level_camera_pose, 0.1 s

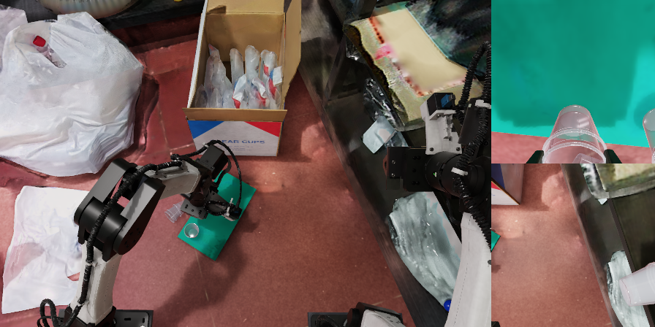R 291 588 251, 1 87 50, 100 -1 0, 94. L -121 999 297, -1 100 -1, -38 -1 -93, 37. Camera 1055, 0 92 39, 100 0 0
R573647313501587550600499500094 L470750324499600499462499407037

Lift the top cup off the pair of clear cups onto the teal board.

L470746325499600499462498407033
